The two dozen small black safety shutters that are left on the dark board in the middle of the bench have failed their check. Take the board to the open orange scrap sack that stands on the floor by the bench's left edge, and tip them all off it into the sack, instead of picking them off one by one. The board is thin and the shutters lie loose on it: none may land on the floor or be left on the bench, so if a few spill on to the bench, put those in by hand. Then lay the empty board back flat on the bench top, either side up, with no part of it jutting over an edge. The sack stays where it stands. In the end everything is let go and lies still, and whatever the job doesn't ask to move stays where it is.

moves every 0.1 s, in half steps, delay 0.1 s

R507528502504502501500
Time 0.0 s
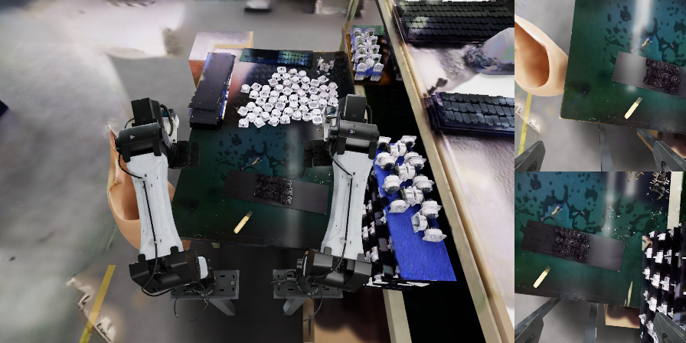C558 R542660360500591542600500502095 L443661359501587549600496506095

R513558503507506502500
R511552501507504502500
R515546508516506504490
R517544518524504504490
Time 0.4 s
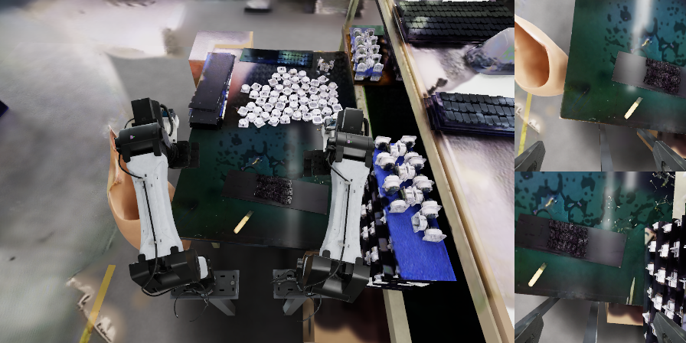C558 R544669359500592540600500499093 L443661359501587549600496506095

R519566516522506504495
R513544517519502503500
R513540525521502502494
R516544527525502501494
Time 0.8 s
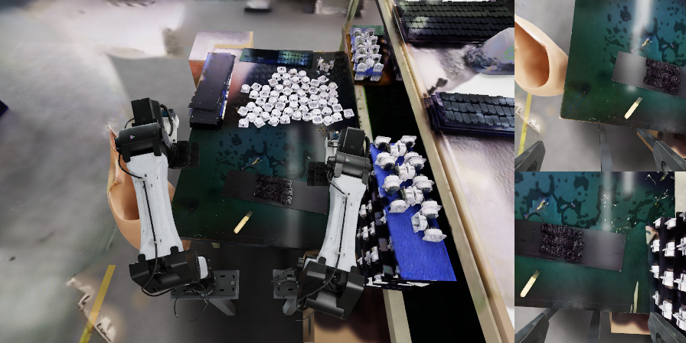C558 R547681359500590544600503494084 L443661359501587549600496506095

R518564520524504504500
R514542519521502502500
R515538525523500502493
R516540527525500501493
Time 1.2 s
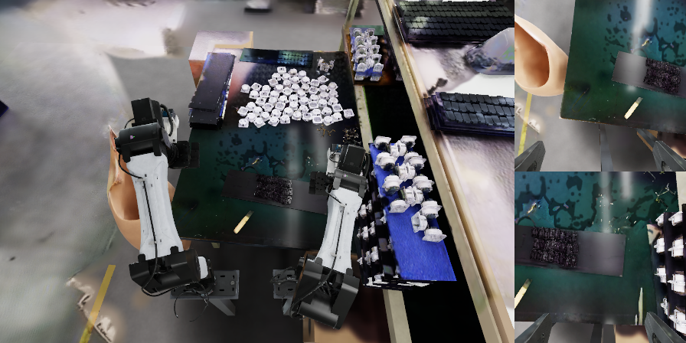C558 R549693359500587549599505490078 L443661359501587549600496506095

R519560522523502502500
R514542519521500500500
R515538525523502500493
R520540528527502499493
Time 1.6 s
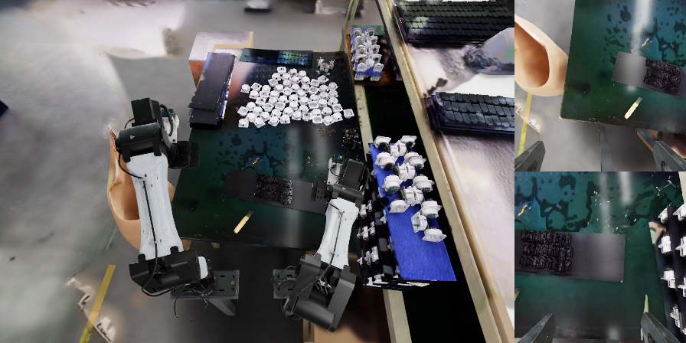C558 R552704359500585553599508487072 L443661359501587549600496506095

R521558523525504501500
R516542520521502500500
R518538526523502500494
R521542530525502499494
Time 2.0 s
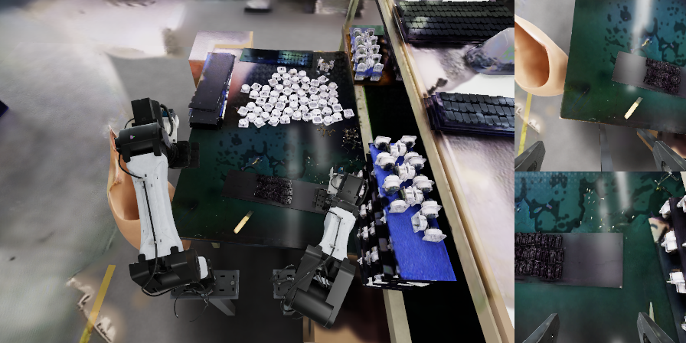C558 R554715359501581558598510484066 L443661359501587549600496506095

R525562524525504501500
R519544522521502502500
R520534528525502499493
R524526535530502496493
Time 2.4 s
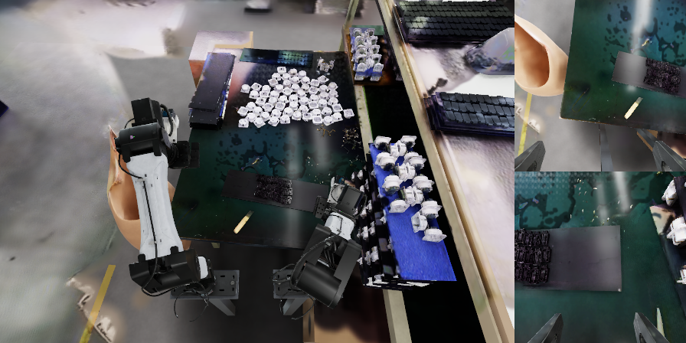C558 R557727359502579561597513481060 L443661359501587549600496506095

R523540529527504499500
R519536524523504500500
R519506530524502497500
R519494532526502495500
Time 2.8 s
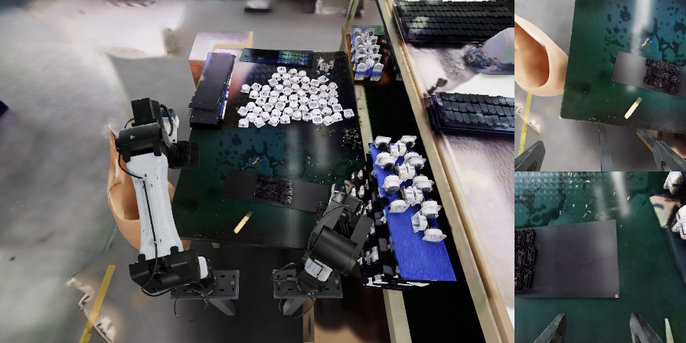C558 R559738359502577564597515479055 L443661359501587549600496506095

R516496527522502496500
R511508516516502500500
R508508512515500500500
R508504514515500500500
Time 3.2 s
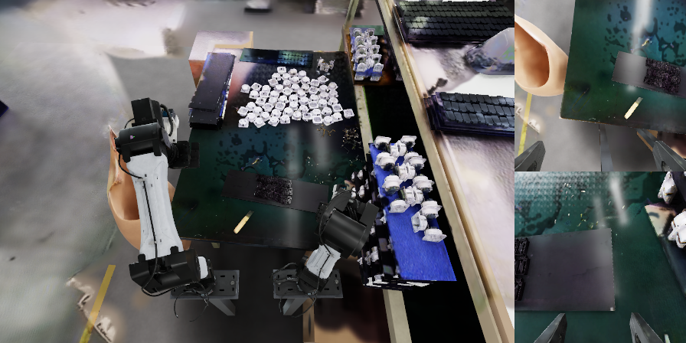C558 R561740362504572569596515478055 L443661359501587549600496506095

R508502512513500501500
R505504511513500501500
R505506509511500501500
R502504508509500502500
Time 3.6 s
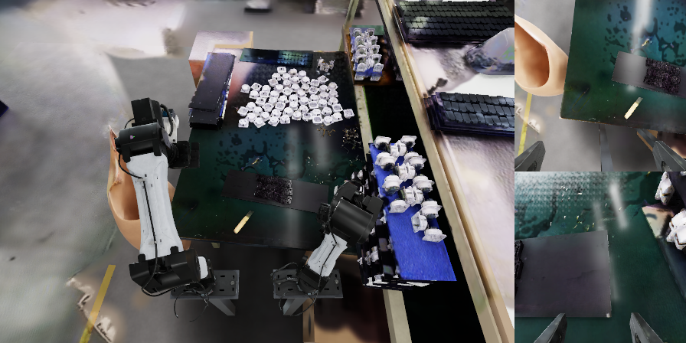C558 R562742362505570571596516478055 L443661359501587549600496506095

R502496508509500502500
R500490506509500502500
R499494502505498503500
R496498501
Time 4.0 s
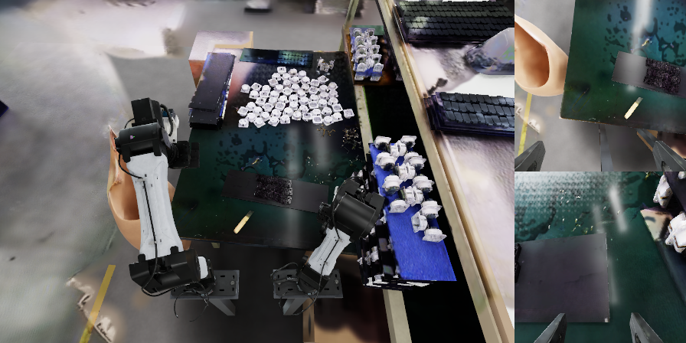C558 R563742363506568573596515478055 L443661359501587549600496506095

R496500499
R494500502
hold
hold
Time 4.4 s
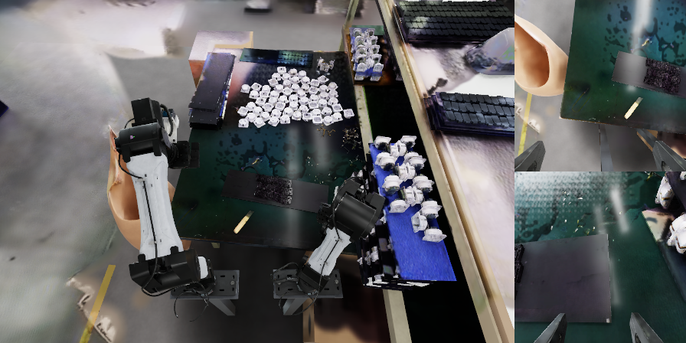C558 R562742363505568574596517479055 L443661359501587549600496506095

hold
hold
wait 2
R504512515 L485514504504496493500
R508526529 L470528511506490484500
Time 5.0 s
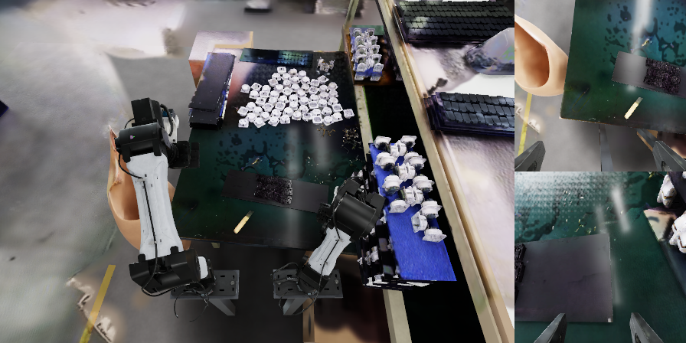C558 R562742363504568573596518479055 L443661359501587549600496506095

R514538550 L455546517511486474500
R520538565505502495500 L451546524518484468500
R519524559506502492500 L466530528521492471500
R518522551506504492500 L470524533525494472500
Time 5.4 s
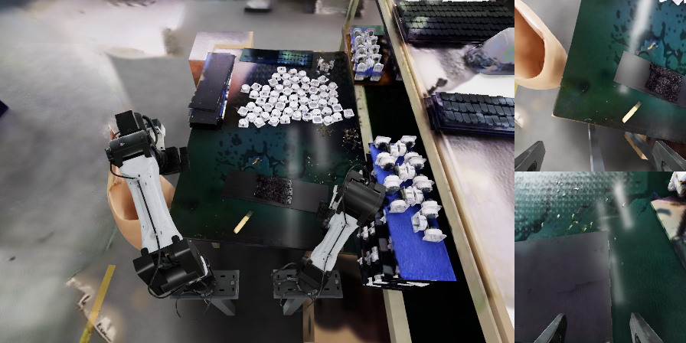C558 R563750369502569572596520479055 L434671359505587549597484518095

R516520543504504493500 L465528537527492470500
R514520536503504495500 L469530531524494473500
R506520521503504495500 L462536534522492469500
R501518510503502495500 L461536538524490468500
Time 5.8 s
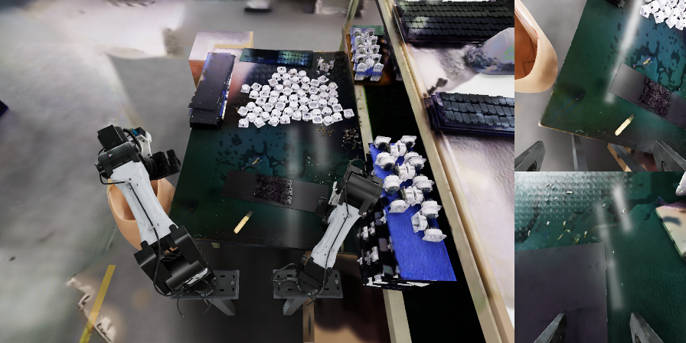C558 R565754375503568573596519479055 L427678361512582556592469525095

R497516505 L466530534521492471500
R494520502 L462534534522490469500
R489528497 L458532535524488468500
R488530495494502500500 L462528529521488471500
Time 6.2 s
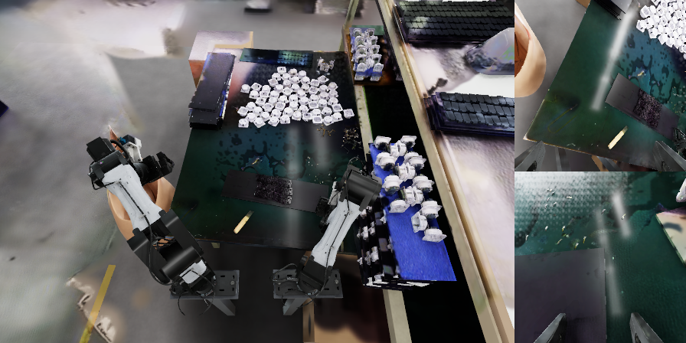C558 R565755377504564576596518480055 L420685365518576563585456529095

R477532492490502501500 L461532530522486467500
R468532488487504504500 L457534533524486466500
R467534486485504504500 L462528529521488469500
R462532484485504506500 L458534528522486467500
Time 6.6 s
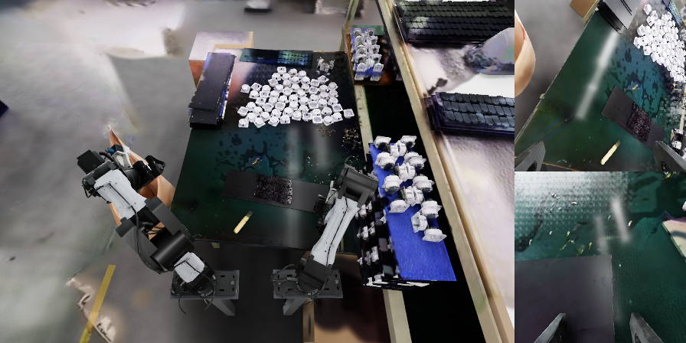C558 R563755379506562578597516481055 L412693367522568570575442533095

R460532484485504506500 L455534531523484464500
R462532482485504506500 L461528525521486469500
R450532483485504506500 L458534526522484467500
R436532485485504506500 L454534529523484464500
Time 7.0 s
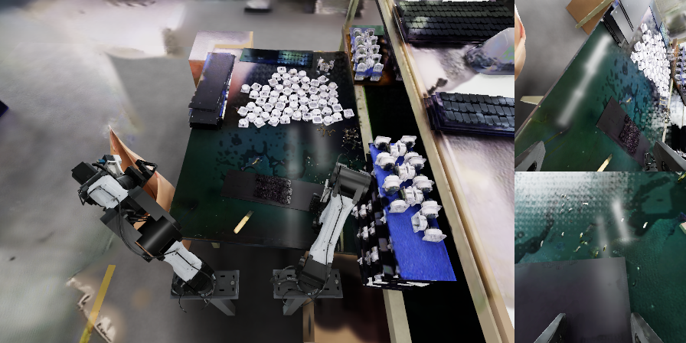C558 R559755381506562579597515480055 L405701370525560576562430536095

R437532484483502507500 L459526524522486469500
R427532485483502507500 L455532525522486467500
R425532485483506507500 L453530525523484464500
R431532484483506505500 L459526524521486469500
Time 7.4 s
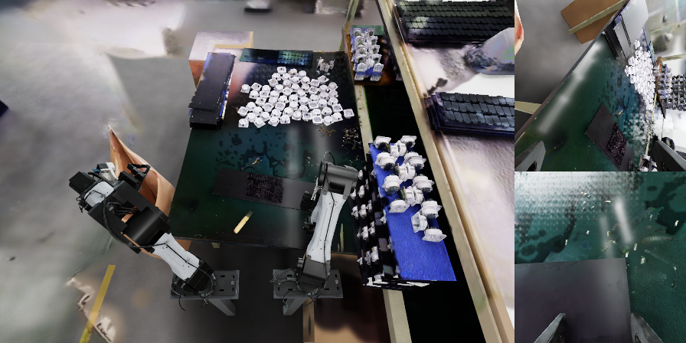C558 R549755383505561579597516481055 L397708373525551582548420536095

R429532484485506504500 L455532523520486467500
R431534484484510502500 L451534524521484465500
R441532483484508502500 L456528521521486469500
R437534484482508503500 L456536521522488469500
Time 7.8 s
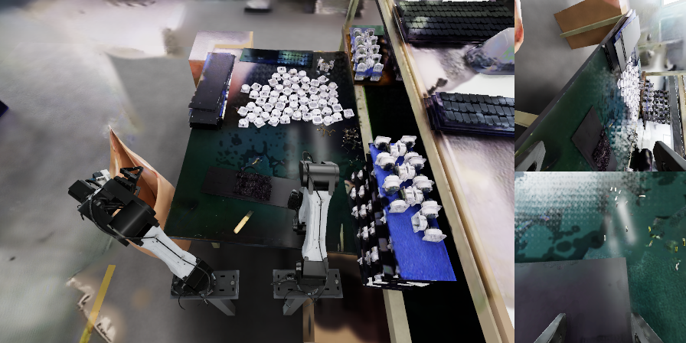C558 R536755385504561579597517482055 L390717376524542587531411535095

R440536486482508501500 L457538524526488468500
R440536486482506501500 L461538523525490470500
R436536485480504502500 L472550520525494470495
R441536483479506500500 L481552520528498474495
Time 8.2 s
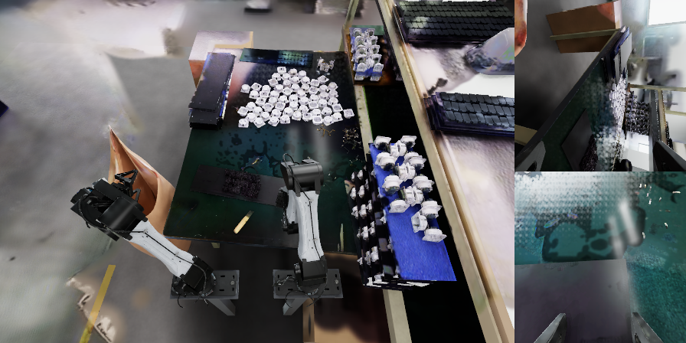C558 R526755387504560580597518482055 L383726379522532592515406530094

R437536482479506500500 L485558521531500477500
R433538481479504500500 L499566517531504479500
R436538480479504498500 L511562516533510485500
R438538480477502498500 L517554516533512491500
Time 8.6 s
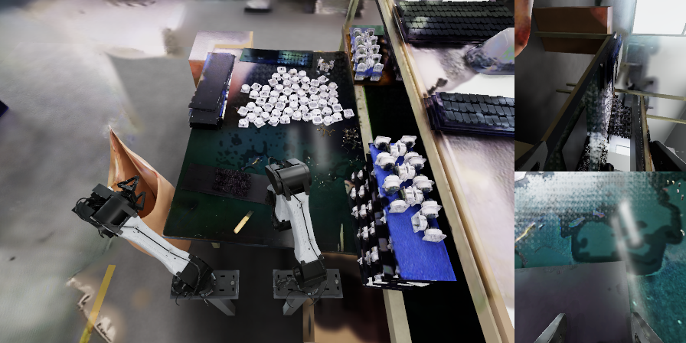C558 R515755390505560580596518480055 L382741382522520595500402520090

R430538480477502498500 L517542516534514497500
R422538480476502496500 L515532517534514501500
R435538476478500496500 L517514516528514505500
R437540476478500494500 L517494508521512507500
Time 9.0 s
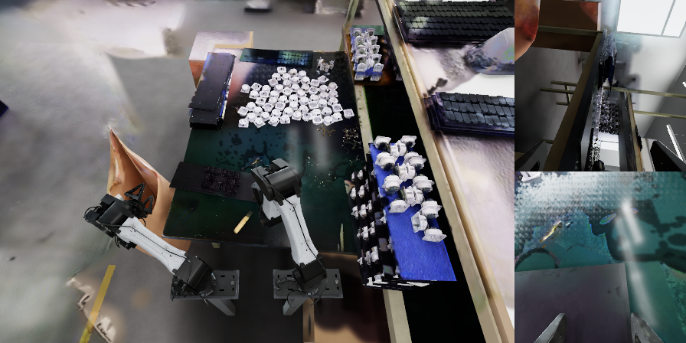C558 R503755393504560580596520480055 L383754384525506597492401508090

R440540477478502494500 L513478503512510507500
R446540478478502494500 L507478502510508507500
R445540476479500493500 L507488502505506505500
R460540476481502491500 L506494500505506503500
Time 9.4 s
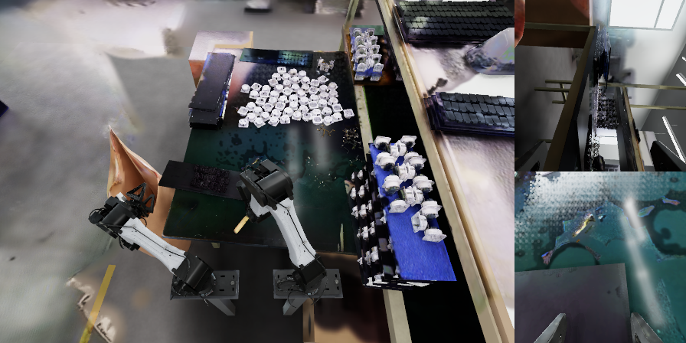C558 R491754395503561579596521480055 L384753385527501596494400503090

R464540477481502491500 L506496500503504503500
R469540478483500490500 L506498500
R482542474483500490500 L504502501
R486542473483500490500 L504502501
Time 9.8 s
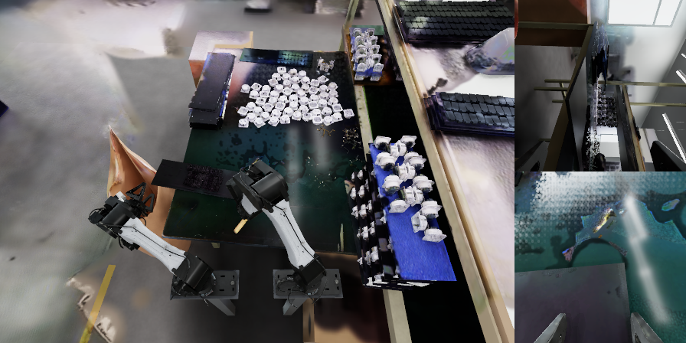C558 R484754396504562579596521479055 L384752385529500596496400502090

R488540472483500490500
R486540473483498490500
R486542473485498490500
R486540473485498490500
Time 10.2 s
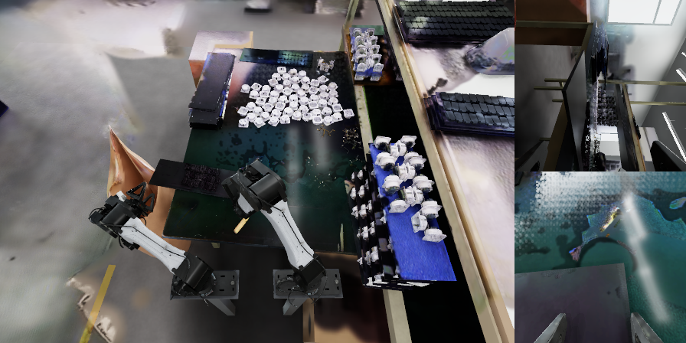C558 R481755397505562578595520478055 L385752385529500596496400501090

R484540473485496492500
R488540472483496492500
R494540471483496492500
R498540469485496492500
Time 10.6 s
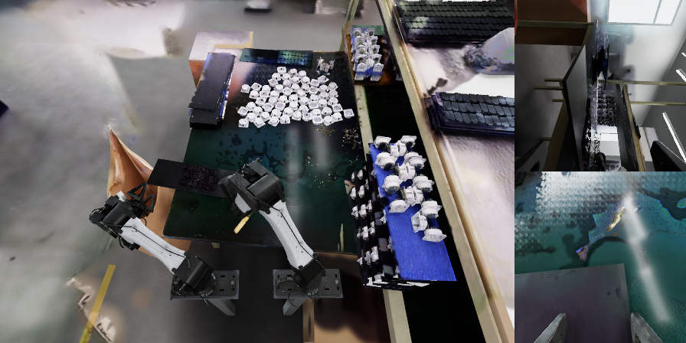C558 R479755397505562578595520478055 L385752385529500596496400502090

R500540469485496492500
R500540469485496492500
R500540471485496492500
R500540471483496492500
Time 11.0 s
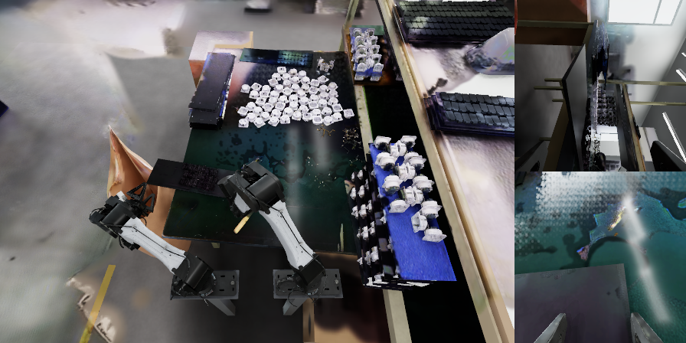C558 R479755397506562578595520477055 L385752385529500596496400502090

R500538471484496494500
R501536473484494496500
R501536473486494496500
R501536473486494496500
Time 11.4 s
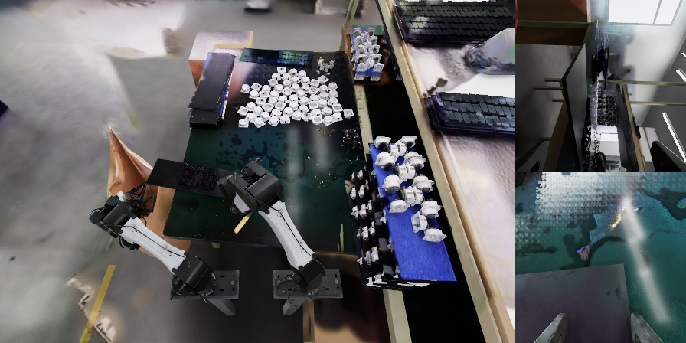C558 R479755397507562578595519477055 L385752385529500596496400502090

R516524469484494494500 L501518504501502502500
R533512464484494494500 L503538510501504502500
R549488461484494494500 L506544523
R563462466486496494500 L513538532500506500500
R563446478490500493500 L512524536
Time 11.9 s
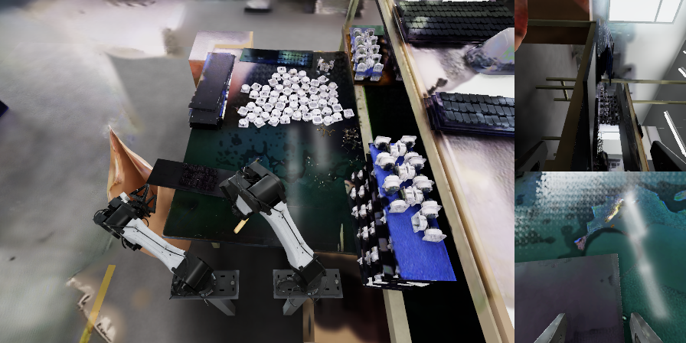C558 R481755392504565576596519479055 L386758387531500595496400501090

R563426495496502493500 L509510541
R557400509505500496500 L506502544
R558388513507498496500 L507500546
R544410517509498495500 L501502533496496495500
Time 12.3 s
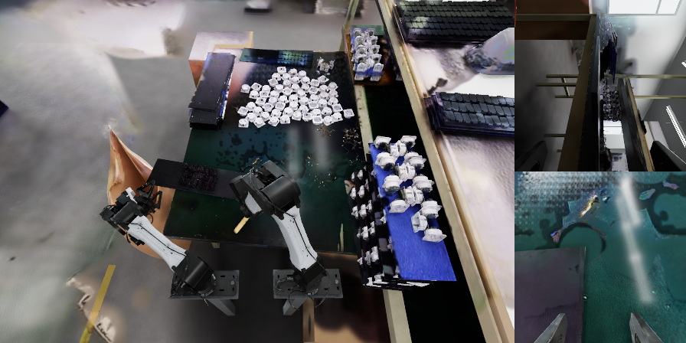C558 R490749388504572570596515478055 L389759393534499594499400500090

R547418514504496493500 L500504529496496493488
R554422508499494490500 L498506530493496491488
R568410504496494487500 L499506534493496491493
R553418510501496489500 L500506529493496491500
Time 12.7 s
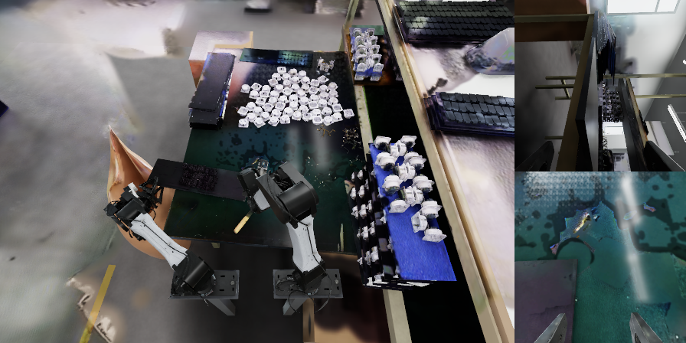C558 R496739388503573568597514480055 L391758398534499594500400499079

R552422506499494488500 L497508518493496491475
R556428501494492487500 L490510507493496490475
R569412504492492488500 L487510504493496490487
R551416513501494489500 L488510503493496490500
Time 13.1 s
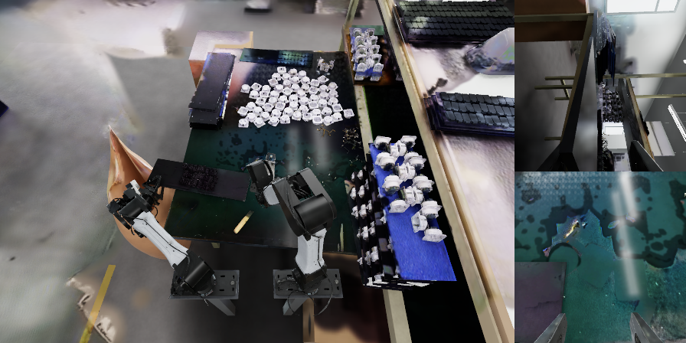C558 R504732387504577563598511481055 L392758400534499594500400498055

R547414512501492489500 L488510503493496490477
R552418506496490487500 L492510502493498491477
R566406505494490487500 L494508502494498493488
R555412512501494489500 L498504501
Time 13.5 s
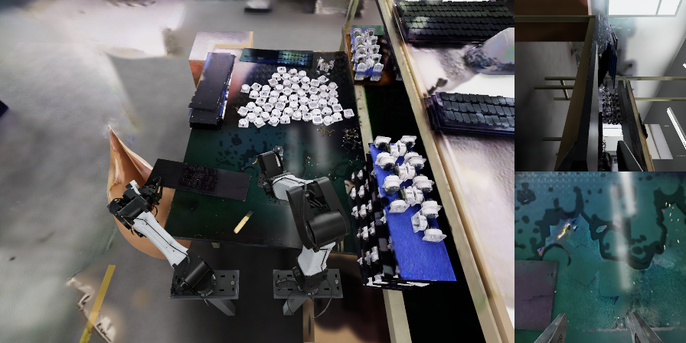C558 R511724387503581558598507484055 L391759401533500594498400500032

R552414506501492489500 L499502498498500499479
R554418500496490487500 L500498500500500500479
R562410499496490487500 L500496500501500502489
R554414506501492489500 L502496499
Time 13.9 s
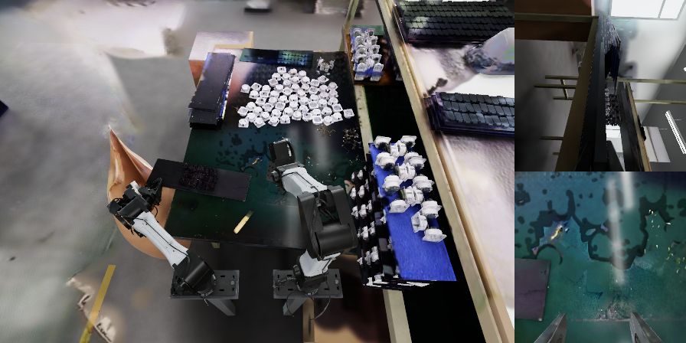C558 R518716387504584554599504486055 L391760401533501594495400502012

R546422502503492489500 L500496500502500501488
R539434499501490489500 L500496500502500501488
R542434501501492489500 L500496500
R537434506507494490500
